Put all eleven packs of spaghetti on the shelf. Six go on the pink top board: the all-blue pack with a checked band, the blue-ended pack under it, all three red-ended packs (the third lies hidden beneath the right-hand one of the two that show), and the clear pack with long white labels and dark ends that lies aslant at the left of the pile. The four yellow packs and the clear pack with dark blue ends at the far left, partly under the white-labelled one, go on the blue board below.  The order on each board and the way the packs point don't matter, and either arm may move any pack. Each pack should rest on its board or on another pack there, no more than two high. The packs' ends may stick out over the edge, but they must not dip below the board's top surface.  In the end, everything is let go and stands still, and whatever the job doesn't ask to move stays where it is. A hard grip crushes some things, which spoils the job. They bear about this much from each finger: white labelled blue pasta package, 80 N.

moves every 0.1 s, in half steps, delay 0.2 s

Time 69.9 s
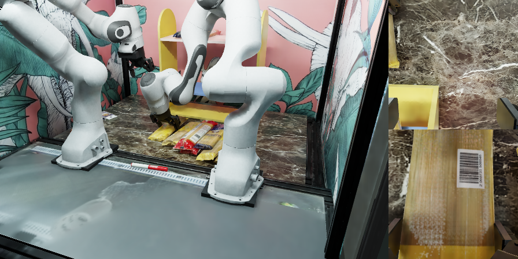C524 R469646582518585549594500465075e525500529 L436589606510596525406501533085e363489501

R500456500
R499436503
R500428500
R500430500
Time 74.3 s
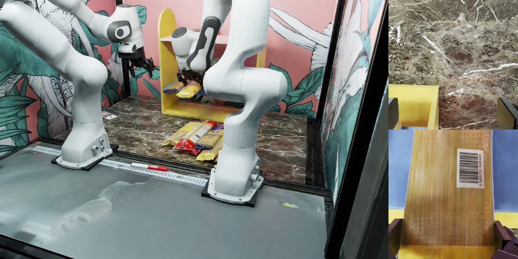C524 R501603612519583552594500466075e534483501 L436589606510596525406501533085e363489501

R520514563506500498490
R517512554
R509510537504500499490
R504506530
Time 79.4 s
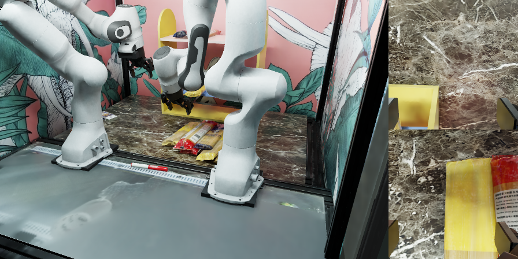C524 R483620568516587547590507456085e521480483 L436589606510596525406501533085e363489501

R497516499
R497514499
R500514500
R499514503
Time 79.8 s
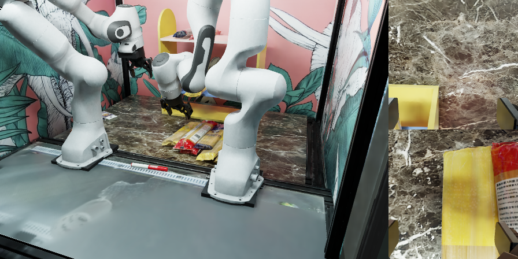C524 R483625566517587547589507455085e527481494 L436589606510596525406501533085e363489501

R500514500
R500512500
R501506502
hold
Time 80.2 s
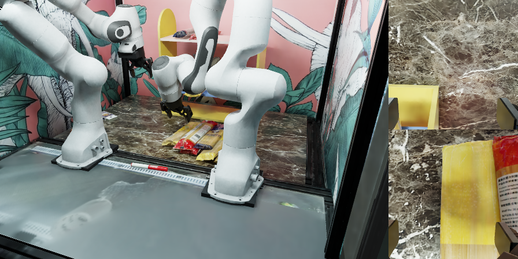C524 R483628566517587547589507455085e530482500 L436589606510596525406501533085e363489501

hold
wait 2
R499512498
R500526494
R500538494
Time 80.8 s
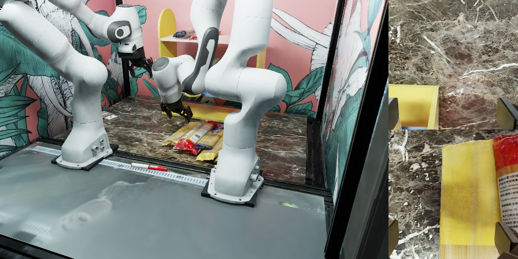C524 R483628566517587547589507455085e531483501 L436589606510596525406501533085e363489501

R500540500
R499530503
R498524501
R486510507
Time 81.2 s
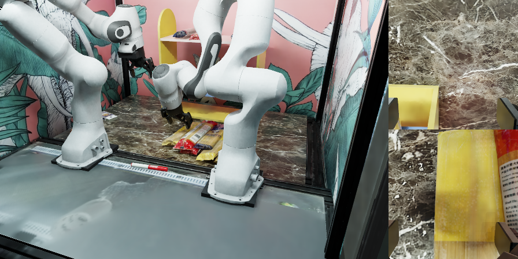C524 R483636565517587547589507455085e536487513 L436589606510596525406501533085e363489501

R473504514
R460500518
R464500517
R465500514
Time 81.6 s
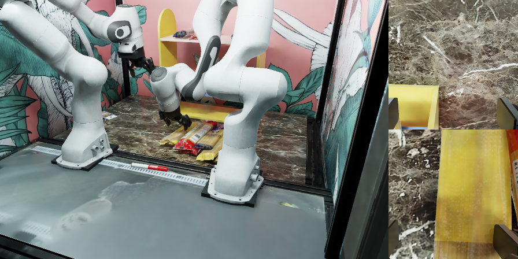C524 R480638567517586548589507455085e536491518 L436589606510596525406501533085e363489501

R467498514
R481486507
R497474499497500499500
R518476490495500491500
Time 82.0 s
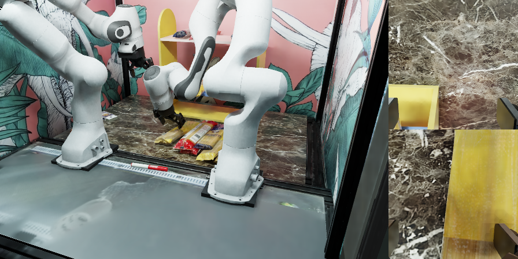C524 R474637570517586548589507455085e535493521 L436589606510596525406501533085e363489501

R527484486493500487500
R524492485492500488500
R519492489495500491500
R513492493
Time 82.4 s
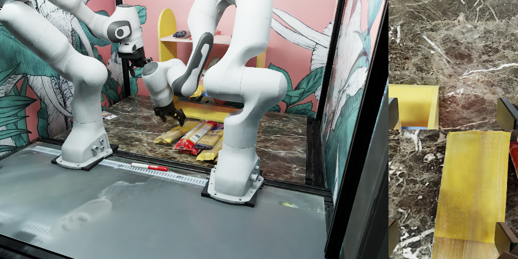C524 R477634568522587545590501455085e534490517 L436589606510596525406501533085e363489501

R510496492498500494500
R513496493495500493500
R514494493495500493500
R513492493496500495500
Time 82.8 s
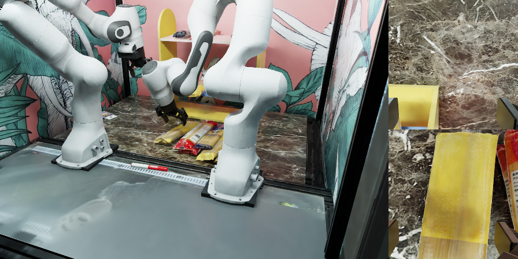C524 R479633567526587543589495456085e534488514 L436589606510596525406501533085e363489501

R512494492498500494500
R507496495
hold
hold
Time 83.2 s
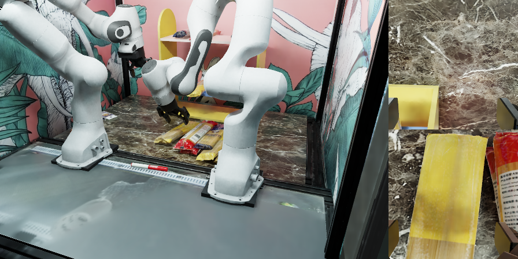C524 R482632566529586541589491456085e533488513 L436589606510596525406501533085e363489501

hold
R500512500497506499500
R500524500497512499500
R498538501497512499500
R497540503500508500500
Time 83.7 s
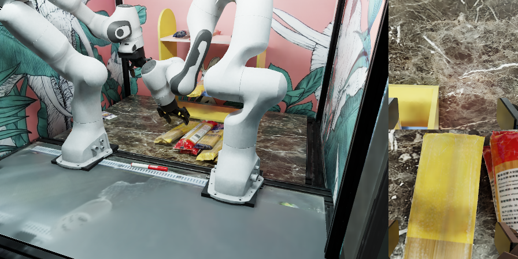C524 R482633566531586540588490453085e533489514 L436589606510596525406501533085e363489501

R499538503
R497538503
R497530503
R499524503
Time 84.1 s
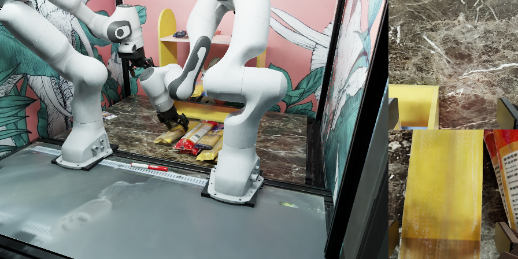C524 R482641565533587537585490449085e534495524 L436589606510596525406501533085e363489501

R499510503
R499504503
R498500501500500500494
R498500501500500500494
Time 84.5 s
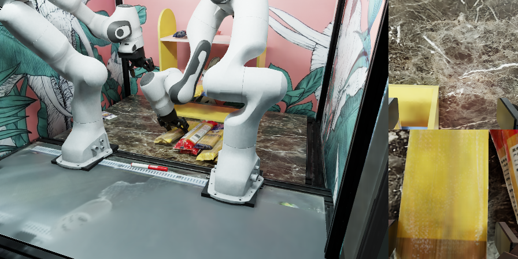C524 R482644566533587537585490449085e533498528 L436589606510596525406501533085e363489501

R498500501500500500490
R500500500500500500494
R500500500500500500487
R500500500500500500491
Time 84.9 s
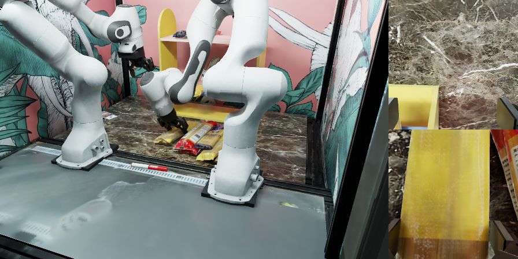C524 R482644566533587538585490449077e533498528 L436589606510596525406501533085e363489501

R500500500500500500460
R500500500500500500460
R500500500500500500460
R500500500500500500460
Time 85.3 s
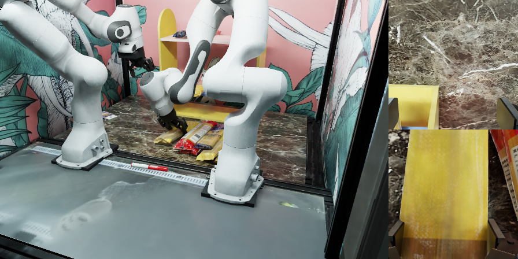C524 R482644566533587538585490449066e533497528 L436589606510596525406501533085e363489501

R500484500
R500468500
R501436502
R501416502
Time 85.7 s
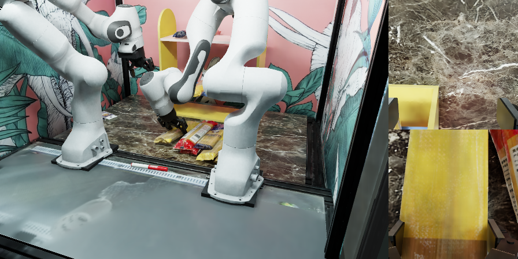C524 R482643566533587537585490449066e533496525 L436589606510596525406501533085e363489501

R502424499
R502440499
R501474497
R503490501
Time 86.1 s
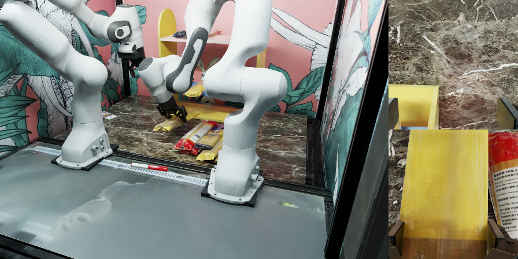C524 R481629566533586538585490449066e532487511 L436589606510596525406501533085e363489501

hold
hold
R499496504
R499496504
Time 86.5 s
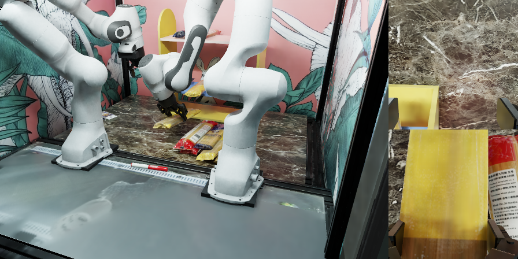C524 R482627565533587537585490449066e531485506 L436589606510596525406501533085e363489501

R499498503
hold
hold
hold
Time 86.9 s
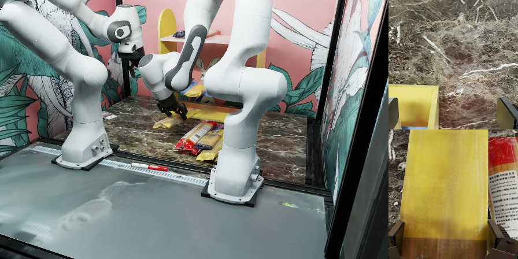C524 R482627566533587538585490449066e530484505 L436589606510596525406501533085e363489501

R497492486
R493486473499498503490
R496464457497496503490
R503446454497494503490
R520420467499492504490
R524404471498492507490e509510296
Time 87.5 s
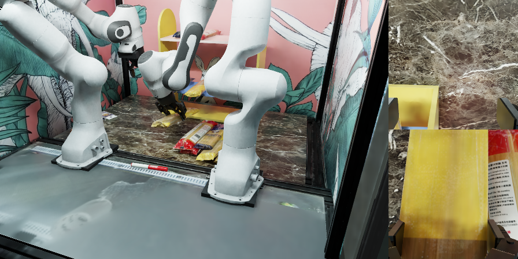C524 R481623560531588537586490451066e526482490 L436589606510596525406501533085e363489501

R535392479495492510490e568512343
R543394485495492510490e587518372
R544420493496492508490
R546448503496494506490
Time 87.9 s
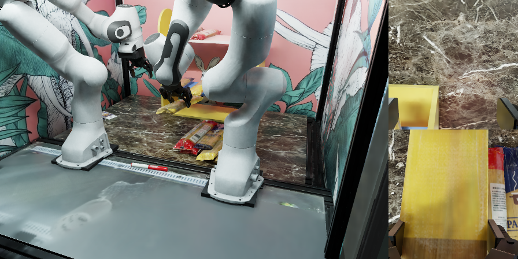C524 R486607556528588538589491455066e522482455 L436589606510596525406501533085e363489501

R551474524496494506490
R553484536496494506490
R550498540497494503490
R549504544497494503490
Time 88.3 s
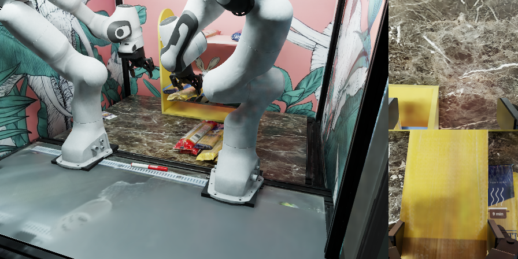C524 R497594558522590537591494460066e533485442 L436589606510596525406501533085e363489501

R546506547499494504490
R546506547499494504490
R543506551
R538508554503498501490
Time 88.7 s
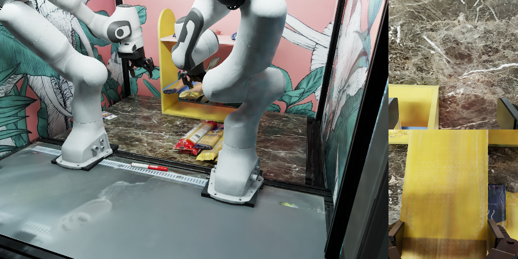C524 R506594565519591536593495463066e532484446 L436589606510596525406501533085e363489501

R530508562506498500490
R526510563508498499490
R522512562509498497490
R521512565509498497490
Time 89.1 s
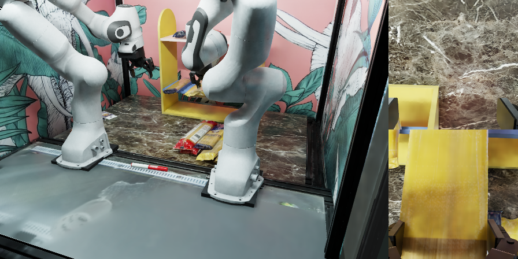C524 R516596577518590539594497465066e529480458 L436589606510596525406501533085e363489501

R523514564509500497490
R523516566508500497490
R521518565508500499490
R519518565508500499490
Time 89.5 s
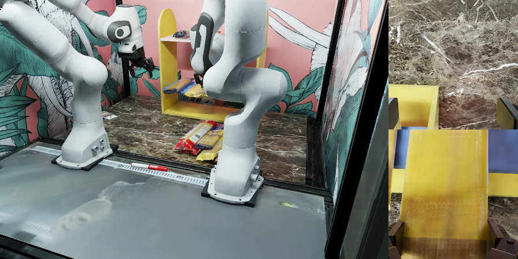C524 R521599590520587545594496466066e526479473 L436589606510596525406501533085e363489501

R521518565508500499490
R519518565508500497490
R519516559506500498490
R516512552506500500490
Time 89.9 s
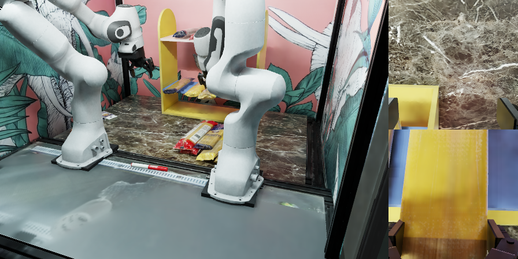C524 R526603603521585549594496466066e531480489 L436589606510596525406501533085e363489501

R511508537
R508508529
R507506525
R507504525
